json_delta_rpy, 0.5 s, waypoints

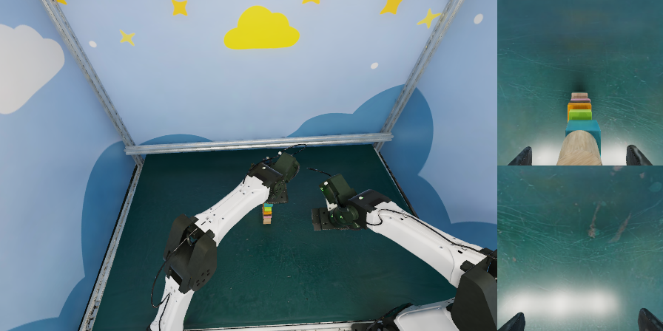R 306 -194 122, 34 -1 -94, -2 -100 0, 92. L 399 -1 150, 44 -1 -90, -1 -100 0, 68. Camera -45 65 832, 65 -1 -76, -5 -100 -3

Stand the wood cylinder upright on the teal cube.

{"right": {"position": {"x": -0.2, "y": 0.2, "z": -0.1}, "rotation": {"roll": -0.1, "pitch": 0.0, "yaw": 0.0}, "grip": 1.00}, "left": {"position": {"x": -33.7, "y": 56.0, "z": 52.2}, "rotation": {"roll": 0.1, "pitch": 0.1, "yaw": 0.2}, "grip": 0.93}}
